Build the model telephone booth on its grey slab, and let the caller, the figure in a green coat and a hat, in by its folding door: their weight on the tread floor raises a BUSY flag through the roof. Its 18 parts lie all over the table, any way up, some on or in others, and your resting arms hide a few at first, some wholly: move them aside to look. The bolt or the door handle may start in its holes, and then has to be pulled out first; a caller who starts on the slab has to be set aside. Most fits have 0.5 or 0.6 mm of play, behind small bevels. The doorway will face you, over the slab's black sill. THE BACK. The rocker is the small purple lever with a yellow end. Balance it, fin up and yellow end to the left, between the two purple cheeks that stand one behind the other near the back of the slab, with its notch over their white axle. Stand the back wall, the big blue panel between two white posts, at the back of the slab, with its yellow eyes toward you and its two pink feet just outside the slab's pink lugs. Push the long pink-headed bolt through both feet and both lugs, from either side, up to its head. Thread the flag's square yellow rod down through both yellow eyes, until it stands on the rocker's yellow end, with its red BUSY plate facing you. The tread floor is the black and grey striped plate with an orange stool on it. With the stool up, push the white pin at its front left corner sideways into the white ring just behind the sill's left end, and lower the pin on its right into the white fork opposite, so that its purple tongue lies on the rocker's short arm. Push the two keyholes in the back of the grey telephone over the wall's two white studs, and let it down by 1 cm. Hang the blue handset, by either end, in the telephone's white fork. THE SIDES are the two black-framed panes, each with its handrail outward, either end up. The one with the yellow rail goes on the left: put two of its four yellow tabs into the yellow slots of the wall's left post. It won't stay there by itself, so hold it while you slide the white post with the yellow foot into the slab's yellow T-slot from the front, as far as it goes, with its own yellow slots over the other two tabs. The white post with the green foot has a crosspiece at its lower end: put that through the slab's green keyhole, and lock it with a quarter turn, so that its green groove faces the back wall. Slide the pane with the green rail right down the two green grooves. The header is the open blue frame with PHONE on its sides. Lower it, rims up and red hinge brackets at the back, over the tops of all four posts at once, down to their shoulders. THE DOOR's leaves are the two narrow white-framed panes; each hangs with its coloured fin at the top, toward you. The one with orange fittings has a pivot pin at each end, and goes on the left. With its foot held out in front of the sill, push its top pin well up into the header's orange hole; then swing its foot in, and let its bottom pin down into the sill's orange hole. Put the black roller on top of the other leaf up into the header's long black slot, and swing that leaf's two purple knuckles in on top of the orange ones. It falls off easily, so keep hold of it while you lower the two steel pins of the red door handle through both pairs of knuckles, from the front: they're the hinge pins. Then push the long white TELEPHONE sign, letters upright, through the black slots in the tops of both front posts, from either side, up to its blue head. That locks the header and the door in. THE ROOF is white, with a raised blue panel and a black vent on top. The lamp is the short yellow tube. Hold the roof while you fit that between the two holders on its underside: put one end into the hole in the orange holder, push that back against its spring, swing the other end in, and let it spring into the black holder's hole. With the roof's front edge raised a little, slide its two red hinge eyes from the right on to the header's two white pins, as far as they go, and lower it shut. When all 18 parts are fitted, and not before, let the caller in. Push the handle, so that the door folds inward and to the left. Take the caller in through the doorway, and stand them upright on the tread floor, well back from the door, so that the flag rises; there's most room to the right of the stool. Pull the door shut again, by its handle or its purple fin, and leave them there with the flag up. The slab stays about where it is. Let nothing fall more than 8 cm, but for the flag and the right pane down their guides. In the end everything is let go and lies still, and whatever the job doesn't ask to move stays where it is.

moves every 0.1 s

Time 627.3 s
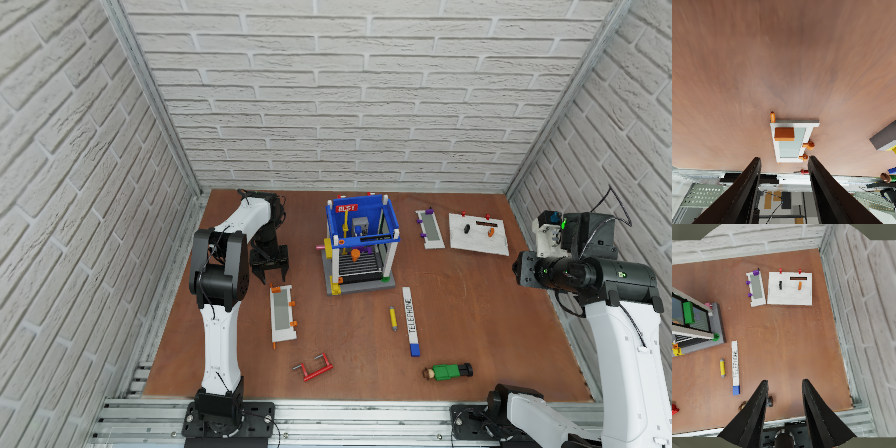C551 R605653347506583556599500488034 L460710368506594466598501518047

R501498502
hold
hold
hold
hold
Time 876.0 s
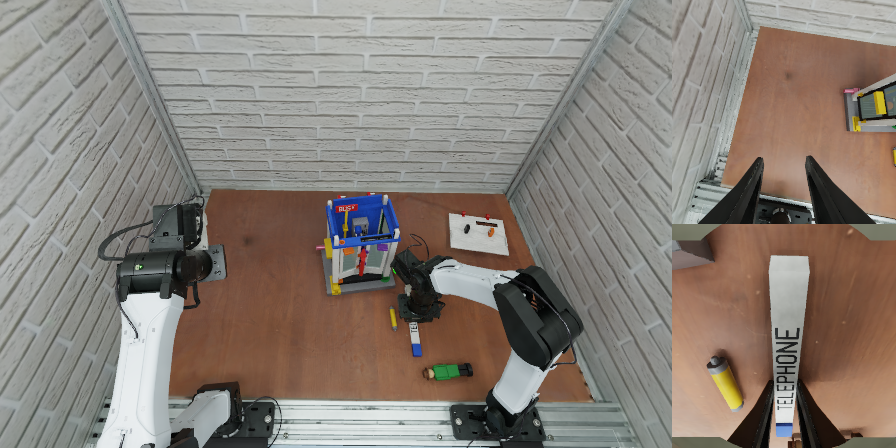C551 R558722345501600497600499502021 L437652348490581558598499519042

R498475497499502503490 L519481509520479497500
R498470499500502503490 L526479506523480493500
R498467502502502503490 L527480504523481490500
R499472502502502502490 L516487504518483492500
R504470500502502502490 L517488503517485489500
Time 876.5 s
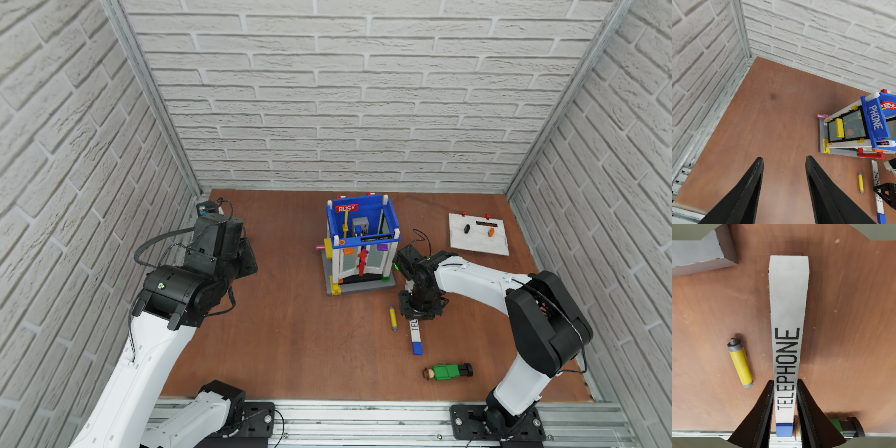C551 R557716344499600496600501502021 L451644350489566575595484528042

R507468499502502501490 L522487501518487487500
R506471500503502501490 L517490500515490490500
R506462504507504503490 L516490499515491488500
R507455507511506504490 L513490499514490487500
R508451509513508504490 L516491498514493487500
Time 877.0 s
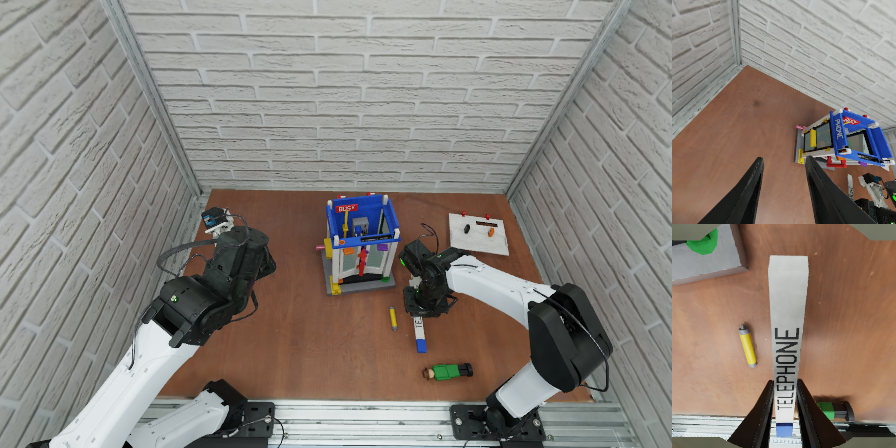C551 R558706344496600502600504500021 L462640349494553584589465529042

R505446513517509506490 L520491497514494485500
R503447515520511506490 L520491497515494482500
R503458513516509505490 L515493498512495485500
R500456514518510507490 L514495499511495483500
R497453516520510509490 L516495499512495480500
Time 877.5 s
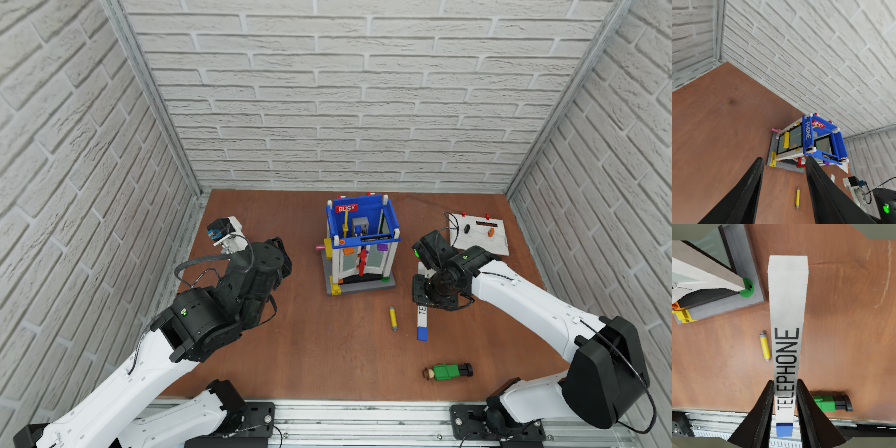C551 R559692347489597520599513492021 L471637348503541591580444523042

R497459514518509508490 L513498499509496484500
R493453515520509510490 L514499498509497482500
R492450516522510512490 L515498499510497479500
R493457514519508510490 L511501498508497483500
R489453517521509513490 L513501498508498481500
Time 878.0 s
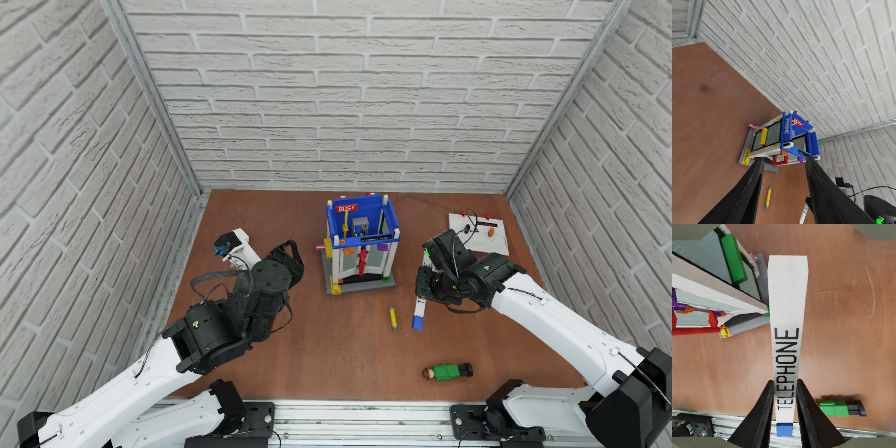C551 R557681349482590539596525487021 L479637347511531595565426516042

R486452519521510516490 L513501498509498478500
R479449521523511519490 L516505496509499474500
R475445523524511522490 L516506496509499472500
R472445522524511524490 L513504496508499470500
R471446522523511526490 L511504496508499469500
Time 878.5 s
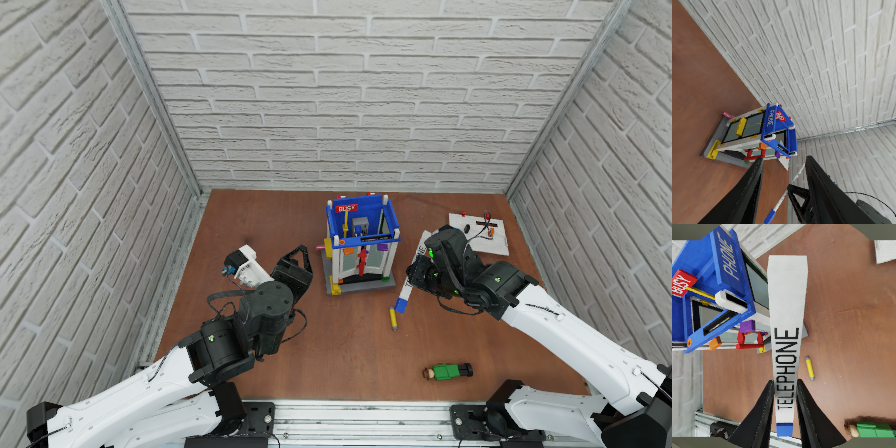C551 R548668353470575558588546487021 L486641345520518596541409508042

R469447521522511528490 L508505494508500468500
R469446521522511529490 L507506493507500468500
R467445522521510530490 L505509492507501467500
R466443522521510531490 L503510492506501467500
R464445522520510533490 L500511492505501470500
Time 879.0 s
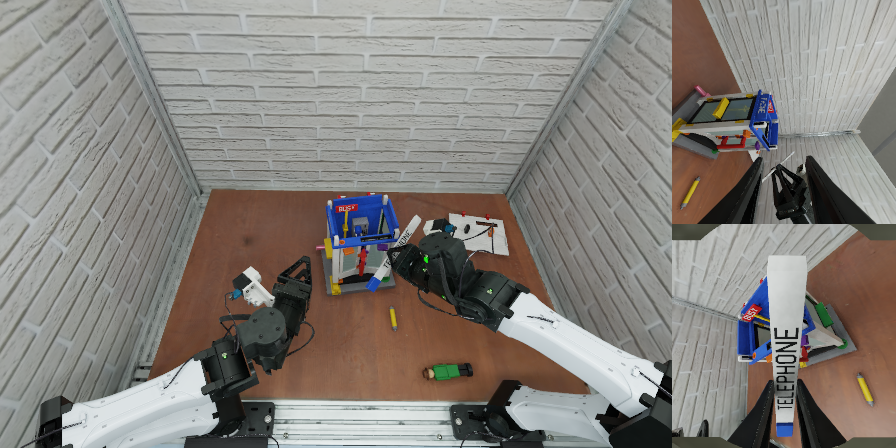C551 R535657358456552573570571492021 L489647343526503597508400501042

R462450522518509533490 L498509492504502474500
R460457521516508533490 L496506492504502477500
R459459521515507534490 L496508492503502480500
R471462516513506528490 L497506493502501485500
R475467513512505525490 L499505492502503486500
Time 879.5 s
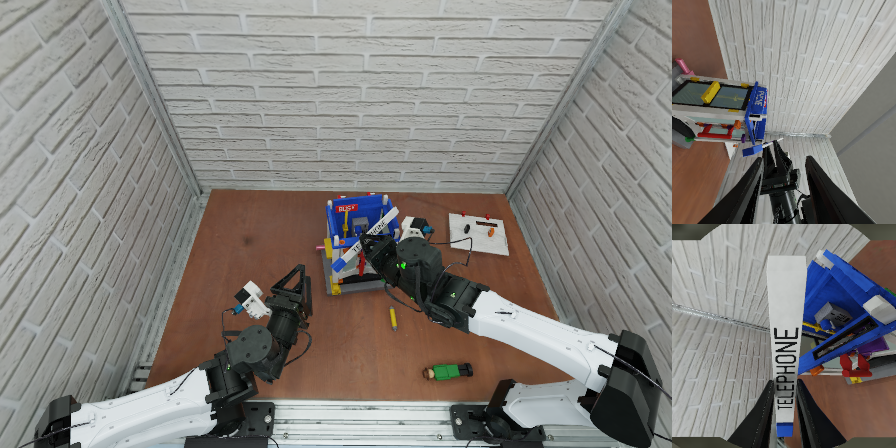C551 R520653364449532580549587497021 L488649341528493596484401498042

R476471510511505523490 L501507492502505487500
R477476508509504521490 L505509500502507489500
R481481506507503518490 L510508508502507491500
R489479505507503516490 L510508514501505496500
R493476504507503515490 L508511515499502500500
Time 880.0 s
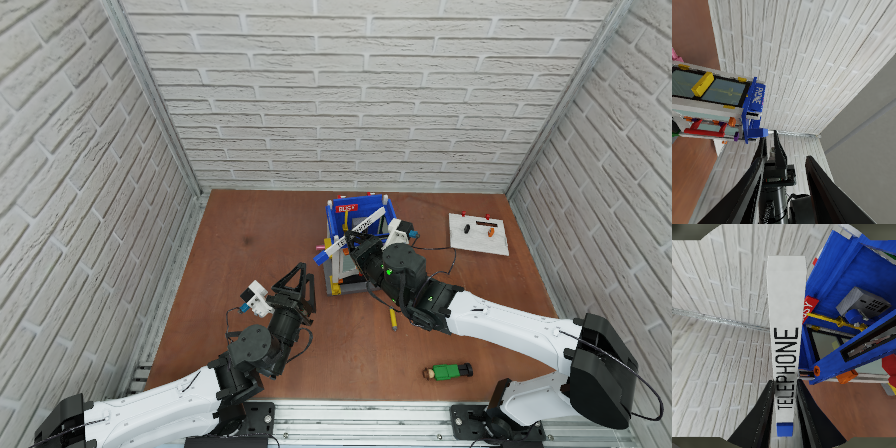C551 R511653366447519582534594500021 L489650343529488595473404496042

R495477502506503513490 L505510511499501502500
R496480502505503511490 L502508509499500502500
R498482502504503509490 L502505506
R498486502504502507490 L502502502
R497489501503502506490 L502499499
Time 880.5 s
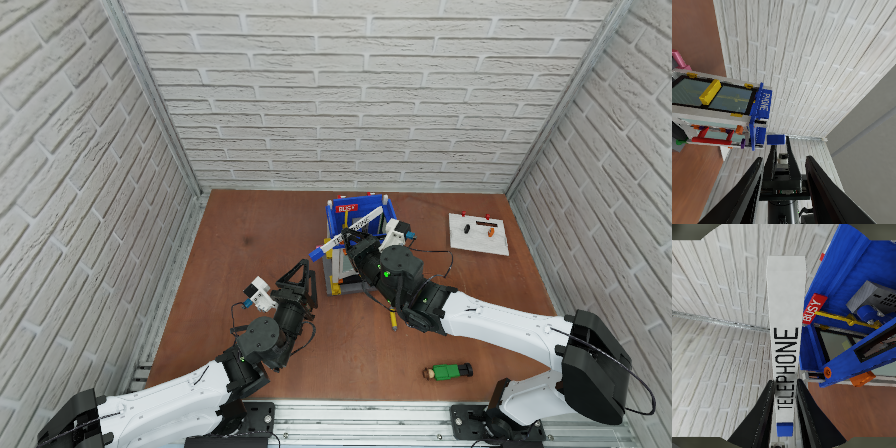C551 R509651367447513583527596502021 L489654347527491596477403498042

R496491500503501506490 L502499499
R496493500502501505490 L502499499
R497493501503501505490
R499490501503502505490
R499488500503502505490
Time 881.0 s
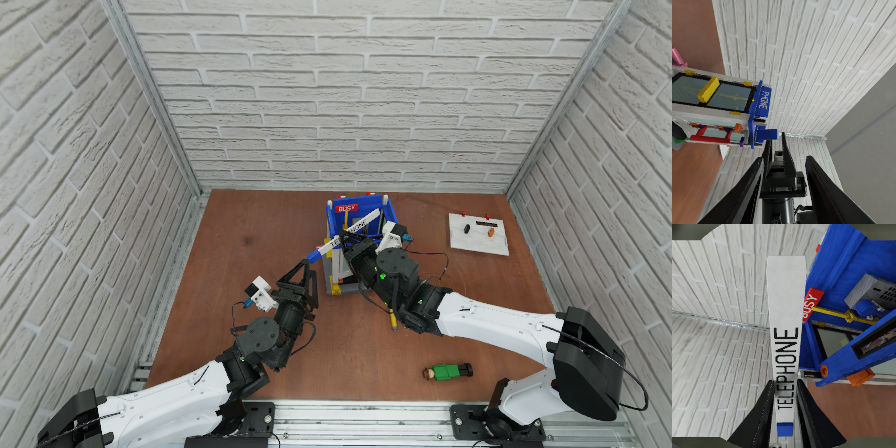C551 R507653367446514583527596501021 L490654347529491595476403498042

R500486500503502505490
R501485501503502505490
R501485501503502505490
R501485501503501505490 L499502500
R501486501503501505490 L499502500
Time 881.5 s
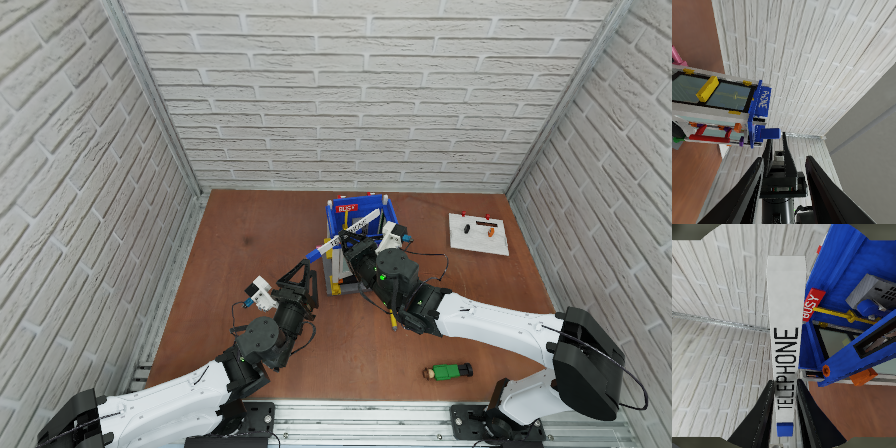C551 R507653367447513584526596502021 L490653347529491595476403498042

R500488501503501504490 L500502500
R500491500502501503490 L500503500
R500494500 L500502500
R500497500
R500497500 L500502500
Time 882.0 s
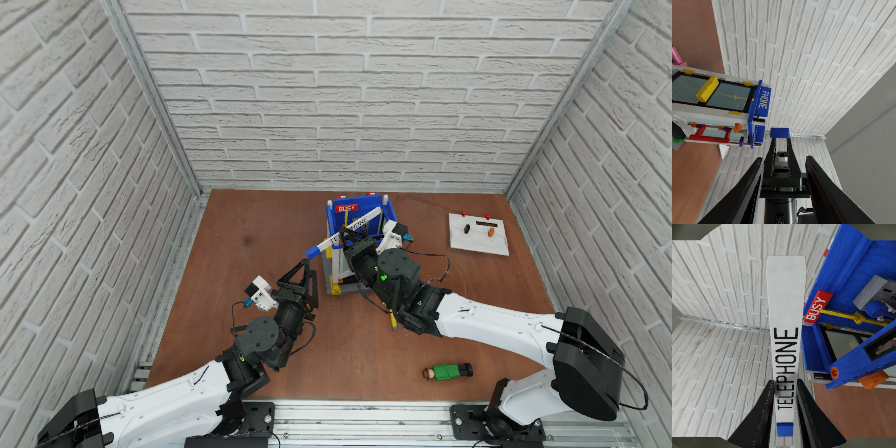C551 R507650367447509585523597504021 L490653347529491595476403498042

L500502500
L500502500
hold
hold
hold
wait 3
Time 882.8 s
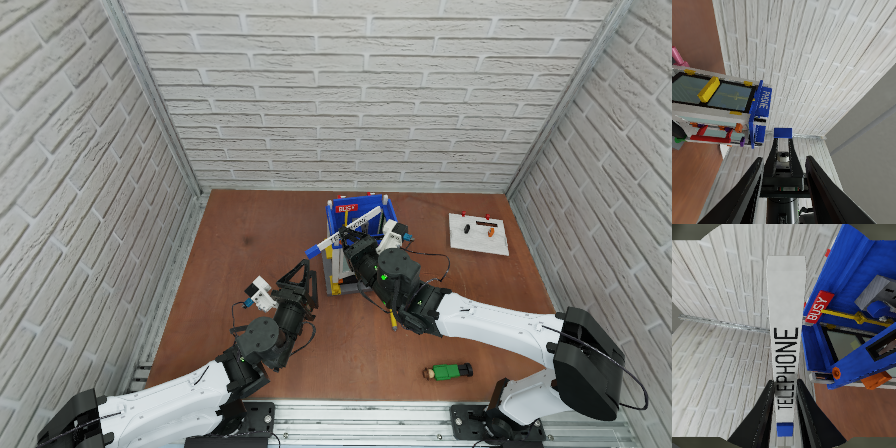C551 R507650367447509585523597504021 L490654347529491595476403498042

hold
hold
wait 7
L504496503502503500500
L508493507505507499500
L506494512505506499500
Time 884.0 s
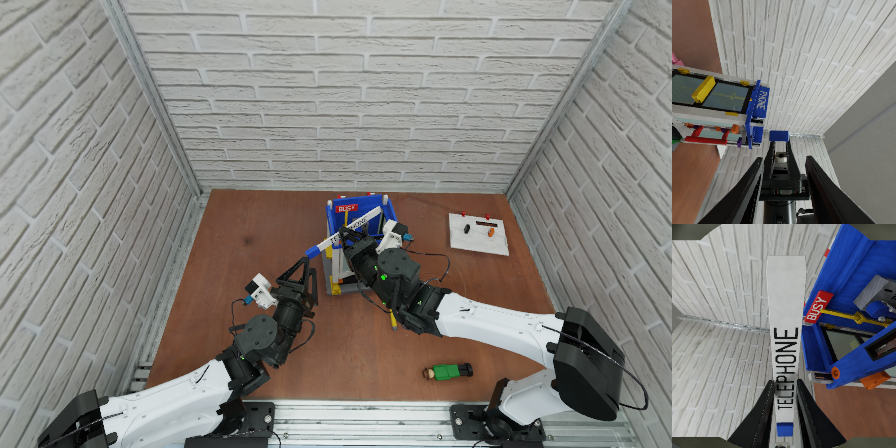C551 R507650367447509585523597504021 L490653349530489595475403497042

L505498513503504501500
L505498507503503501500
L504498506502502501500
L502496506
L500497506501500501500
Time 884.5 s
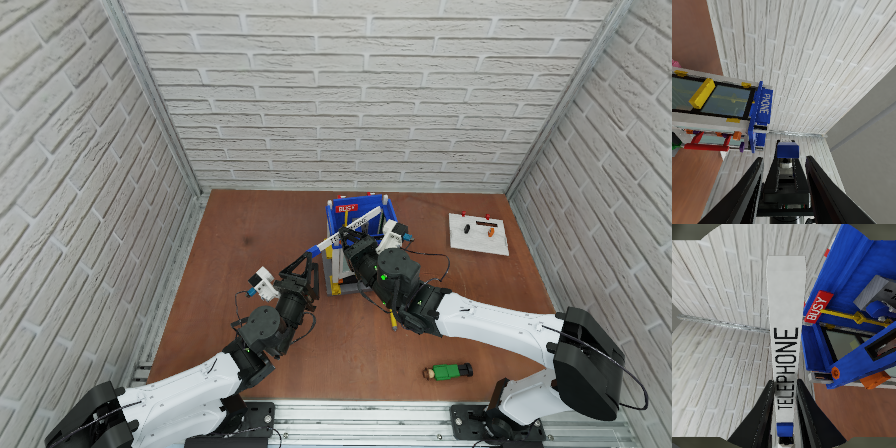C551 R507650367447509585523597504021 L491655352532489594477403497042

L501497505
L502495504
L503495506
L503493507
L503491507502500500500
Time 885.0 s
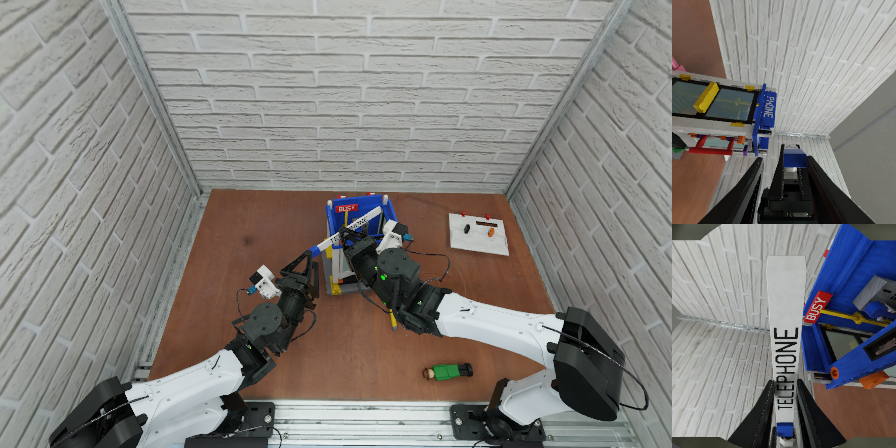C551 R507650367448510585523597503021 L491657355532491594478402498042

L503490507
L503490505
L503489504
L503489502
L503490502
L502490502
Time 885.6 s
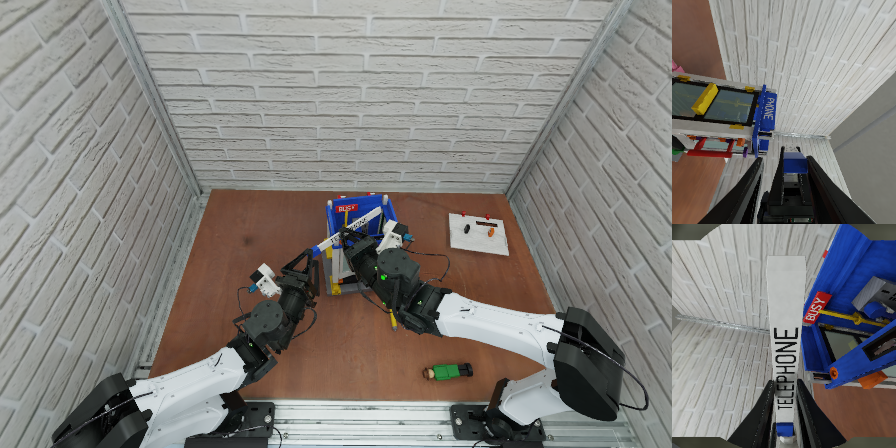C551 R507650367448510585524597503021 L491657356532491594478402498042

L502490502
L502491502501500500468
L501494501501499500468
L501499501500499501483
L500502500499500501490
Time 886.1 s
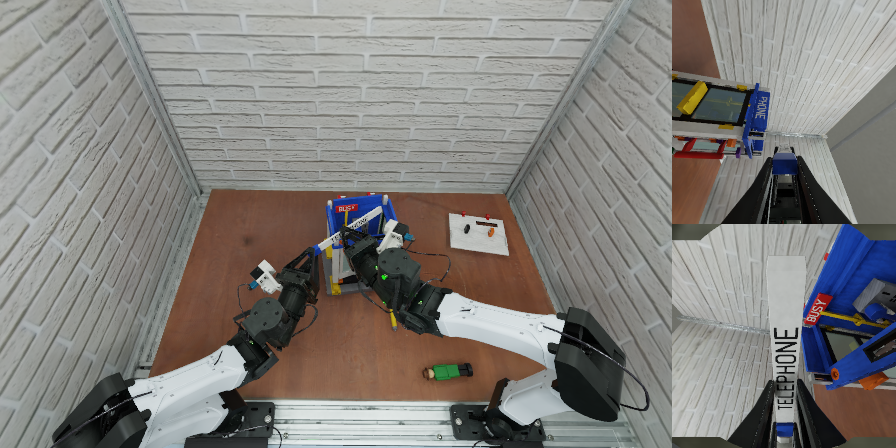C551 R508650367448509585523597504021 L491654356532489594477403496021

L500502500499499501490
L500502500499499501490
L500502500
L499502501
L499502501
L500502500
L499502500
L499503500
L499502500
L499502500
L499502500
L499503500
L499502500
L499502500
L500502501
L500502501
L500502501
L500502500
L500502500
L500502500
L500502500
L500502501
L500502501
hold
R499501500500499500521
R499501500500499500521
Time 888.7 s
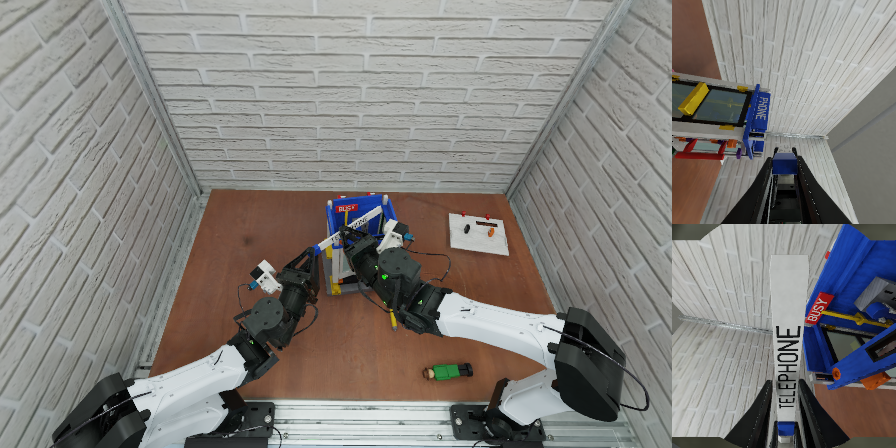C551 R507650367447509584522597504033 L491655357531490595479402497021

R500501500500500499515
R502502502 L500497498
R503502502 L501497498
R503502502 L501497498
R503502502 L501497498
R503502502 L500497499
R507501494 L500497499
R511500487 L500497499
R511501487 L501497498
R516501486 L500498499
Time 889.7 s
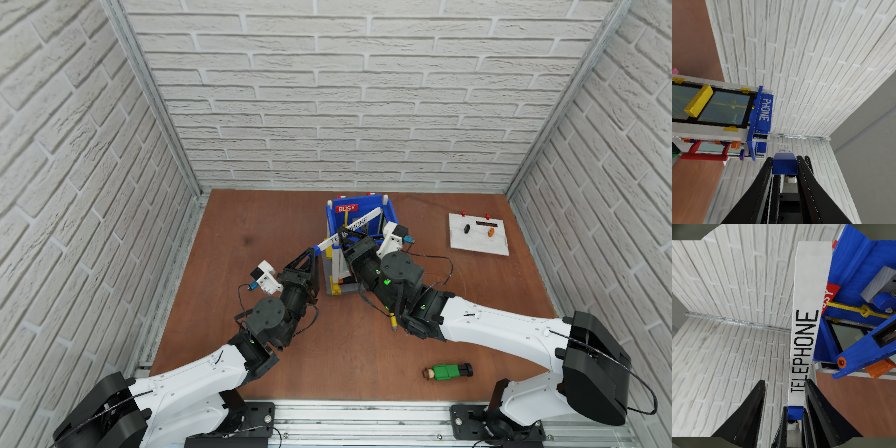C551 R507647363445507583520598506040 L491655357530491595479402497021

R518505489499503498500 L500497499
R518510489498503497500 L500497499
R516510490498503496500 L501497499
R514510493498503496500 L500498499
R514511494498503496500 L500498499
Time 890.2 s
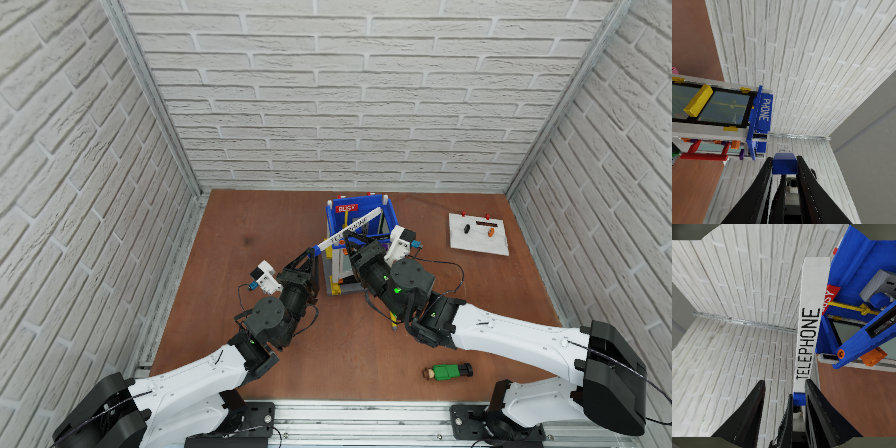C551 R510645359445505583519598507040 L491655357530491595479402497021

R514514494497503495500 L500498499
R514514493497503495500 L500497500
R514513493497503496500 L500497500
R513513495498503496500
R512514498498503496500
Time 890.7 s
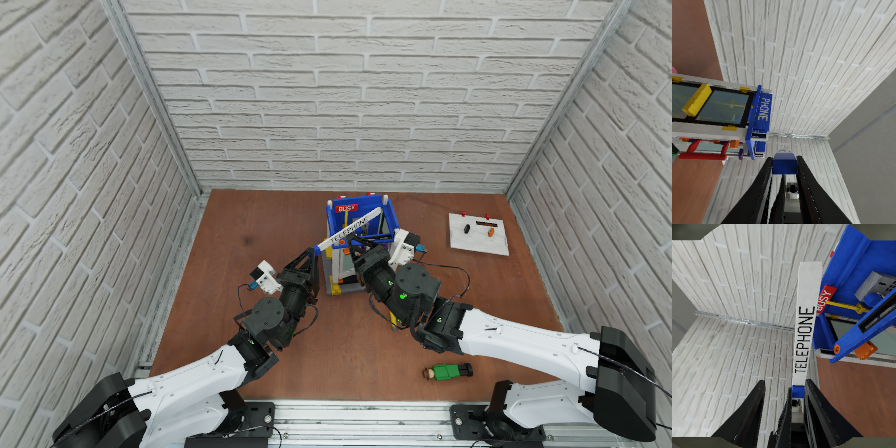C551 R511645356445505583519598507040 L491655356531490595479402497021

R510514500498503496500
R509513500498503496500
R509512500498503496500
R509512500498503496500
R508510500498502496500
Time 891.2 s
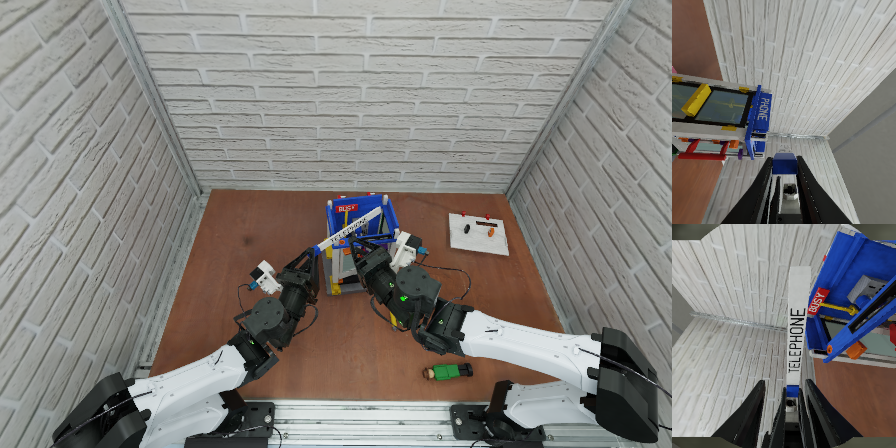C551 R513647356446507584521598505040 L491655356531490595479402497021

R505507501498502498500
R503504501
R501503501
R501502501
hold
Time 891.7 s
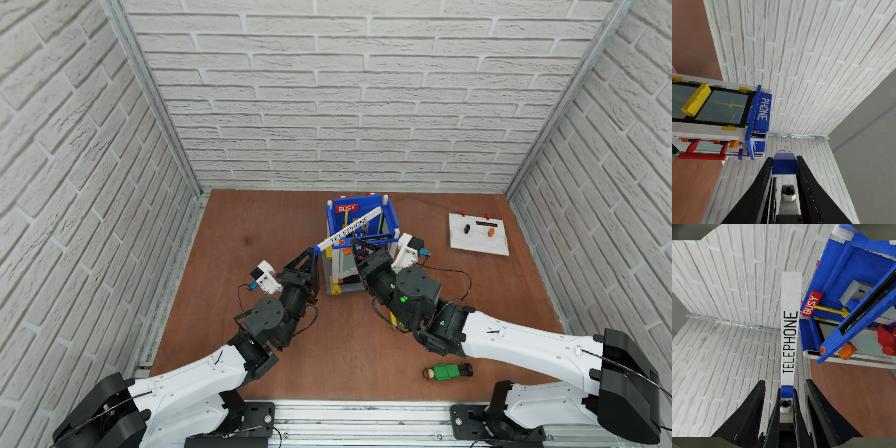C551 R514648356447509584523597504040 L491655356531490595479402497021

hold
hold
hold
R503503499504501492500 L506501500498508504490
R506506498507502484500 L512502500497515508490
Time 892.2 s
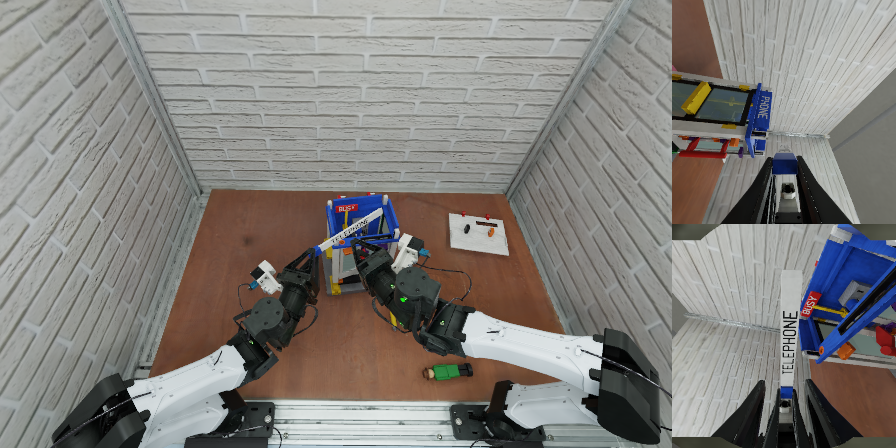C551 R514649356448510585525597504040 L492655356534490594479402497021

R508508495510503477540 L508496502496522510490
R508508491512503474540 L503491504497526512490
R507507490512502474528 L492488502498527512490
R507507491511502475508 L487490498498528512490
R507506492510501477505 L484492494498529512490
